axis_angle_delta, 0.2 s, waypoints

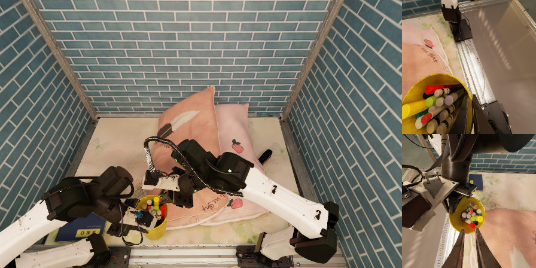R 105 45 326, -8 74 -67, 100 9 -2, 20. L 39 101 249, -22 -61 -76, -95 32 2, 8. Camera -118 -61 883, 64 -1 -77, -1 -100 0

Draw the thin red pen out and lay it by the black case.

right position: 0.2 0.2 -0.6; rotation: -0.70 0.27 -0.66 1.2; gripper: 2.0
left position: 0.3 -0.8 1.5; rotation: -0.82 -0.52 -0.25 5.5; gripper: 0.0
